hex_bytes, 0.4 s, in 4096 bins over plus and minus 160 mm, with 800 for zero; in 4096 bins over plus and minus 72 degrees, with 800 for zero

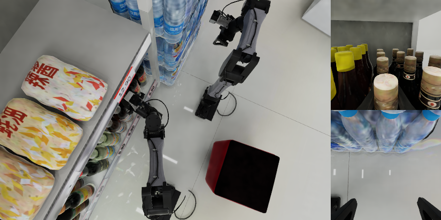R 274 736 538, -40 89 23, 41 -5 91, 92. L -183 612 188, -81 -22 54, 56 0 83, 27. Camera 957, 0 98 19, 100 0 0

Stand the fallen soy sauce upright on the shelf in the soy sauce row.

8008008008008008000007A78127F680A7F57EF6FE
